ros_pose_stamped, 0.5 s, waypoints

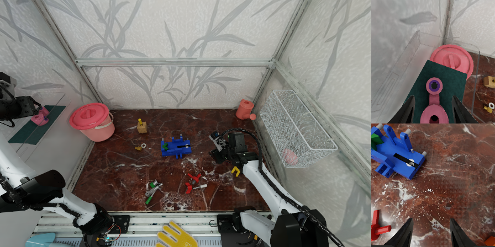R 309 -210 127, 55 39 -74, 58 -82 0, 50. L 338 531 421, 72 28 -63, 34 -94 -3, 44. Camera -53 -57 797, 64 0 -77, 0 -100 0
right_pose: {position: {x: 0.3086, y: -0.2102, z: 0.1273}, orientation: {x: -0.889, y: -0.284, z: -0.344, w: 0.109}}
right_gripper: {position: 0.0496}
left_pose: {position: {x: 0.3383, y: 0.5314, z: 0.4210}, orientation: {x: -0.891, y: -0.151, z: -0.420, w: 0.087}}
left_gripper: {position: 0.0444}

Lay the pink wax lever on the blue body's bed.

right_pose: {position: {x: 0.3084, y: -0.2102, z: 0.1273}, orientation: {x: -0.889, y: -0.284, z: -0.343, w: 0.109}}
right_gripper: {position: 0.0495}
left_pose: {position: {x: 0.3553, y: 0.5395, z: 0.3921}, orientation: {x: -0.909, y: -0.160, z: -0.379, w: 0.069}}
left_gripper: {position: 0.0435}
